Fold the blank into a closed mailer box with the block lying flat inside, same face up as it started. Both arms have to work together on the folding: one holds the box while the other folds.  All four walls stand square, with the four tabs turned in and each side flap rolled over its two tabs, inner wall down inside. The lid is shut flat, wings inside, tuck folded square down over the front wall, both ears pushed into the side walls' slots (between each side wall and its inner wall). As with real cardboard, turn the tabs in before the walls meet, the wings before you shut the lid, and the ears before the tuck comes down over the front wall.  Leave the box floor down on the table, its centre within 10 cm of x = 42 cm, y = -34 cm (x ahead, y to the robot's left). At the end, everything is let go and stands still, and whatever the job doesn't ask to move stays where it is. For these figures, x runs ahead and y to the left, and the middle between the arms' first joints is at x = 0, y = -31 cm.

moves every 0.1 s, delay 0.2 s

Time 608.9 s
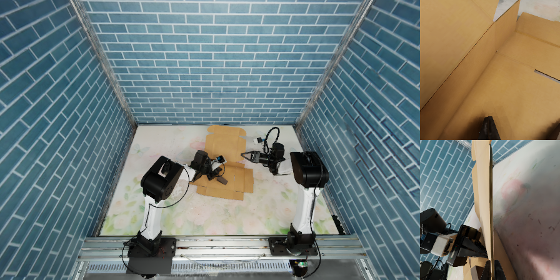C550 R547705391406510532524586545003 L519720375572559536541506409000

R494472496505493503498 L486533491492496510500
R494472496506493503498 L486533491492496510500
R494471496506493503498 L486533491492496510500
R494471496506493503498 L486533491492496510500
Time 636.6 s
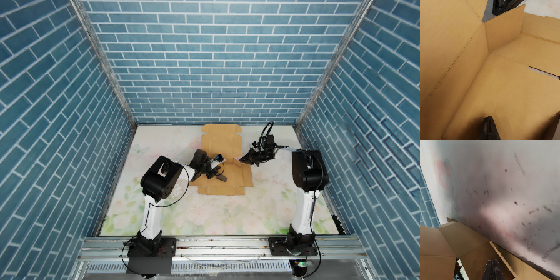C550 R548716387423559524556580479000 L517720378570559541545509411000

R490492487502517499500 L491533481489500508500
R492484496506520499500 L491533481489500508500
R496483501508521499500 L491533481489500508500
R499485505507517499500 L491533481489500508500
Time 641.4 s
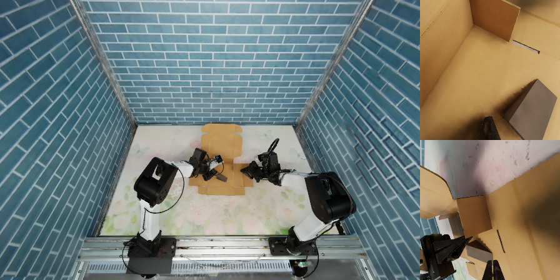C550 R547711364436561546555579472000 L510720370562574527542498409000

R509496456509490488500 L492467500509520493500
R509500455508490487500 L498474501509518493500
R508503455508490486500 L503482502509515493500
R508507465505493488500 L509483503509512493500
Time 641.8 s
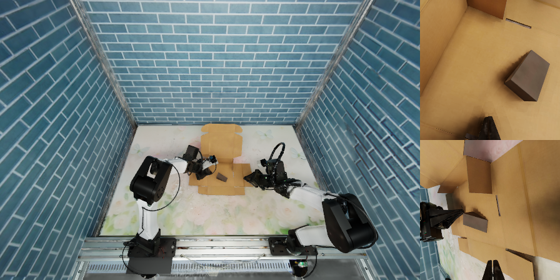C550 R548706349435561546564576489000 L502719369566573517529496404000

R504519478503496491500 L510492505508509493500
R501530489501499493500 L508502506507506494500
R501528494500500494500 L508501507507505494500
R501515501502501496500 L504506505507504495500
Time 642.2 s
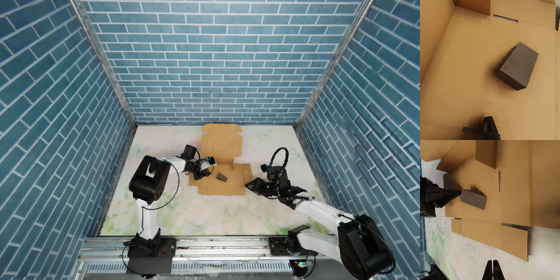C550 R548710340437565542570571494000 L502720368569571515523498403000

R502501507505502498500 L501513501505503497500
R502499507505502499500 L499517499504502498500
R503500505504501499500 L499517499
R503501503503501499500 L497521497
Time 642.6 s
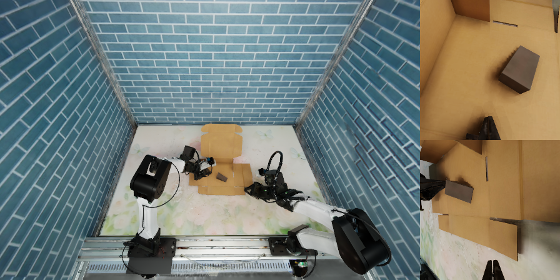C550 R548712340438566542571570495000 L503720369574565516521500402000

R503502502 L495524497500500504500
R503503502 L494526496500500505500
R503503502 L493529494499499506500
R503503502 L491532493498499506500
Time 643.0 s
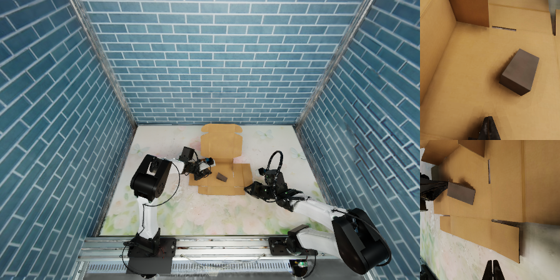C550 R548712341438565543571571495000 L504720370576563517519503402000

R504503501 L490534493497498507500
R504504501 L490535492496498508500
R504503501 L490535492496498509500
R503502502 L489535492495497510500
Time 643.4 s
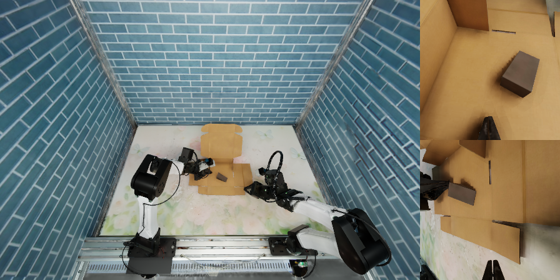C550 R548712341437565543571571496000 L504720370578559517518505402000

R503502502 L489535492495497510500
R503502502 L488535491494497511500
R503502502 L488535491494497511500
R503502502 L488535491494497511500
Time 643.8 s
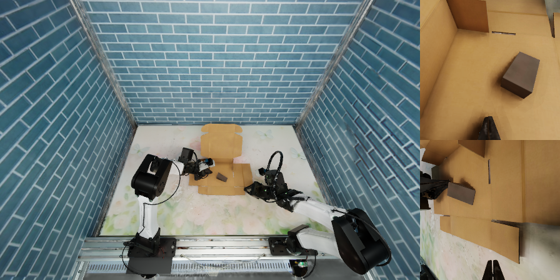C550 R548712341437565543571571496000 L504720370579559518518506402000

R503502501 L488535491494497511500
R502502501 L488534491494497511500
L488535491494497511500
L489535491494497511500
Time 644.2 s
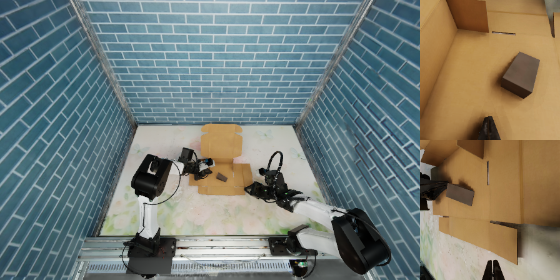C550 R548712341438565544571570496000 L504720370579559517517506402000

L489535491494497511500
L488535491494496511500
L488535491494496511500
R500506500499500499540 L488535491494496511500
R500512500498500500540 L488535491494496511500
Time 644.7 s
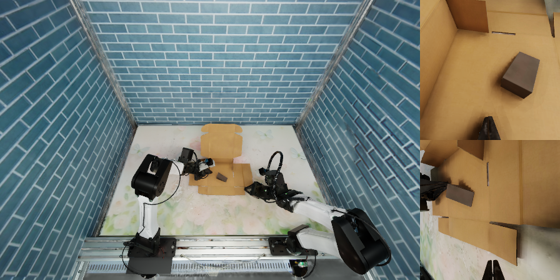C550 R548712341438565544571570496000 L504720370579558518517506402000

R500515501498500500527 L488535491493496511500
R500513501 L488535491493496511500
R498507503 L488535491493496511500
R497501504 L488535491493496511500
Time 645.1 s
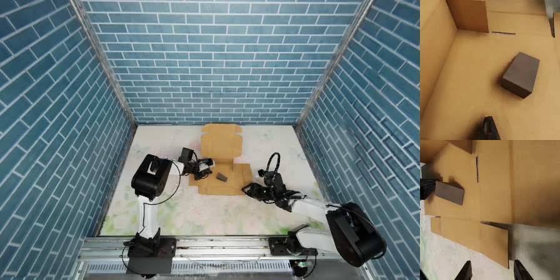C550 R549718340440568542573569494041 L504720370579558518517506402000

R498501504501500502500 L488535491493496511500
R498503503 L488535491493496511500
R498506501499499501500 L488535491493496511500
R499507500 L488535491493496511500
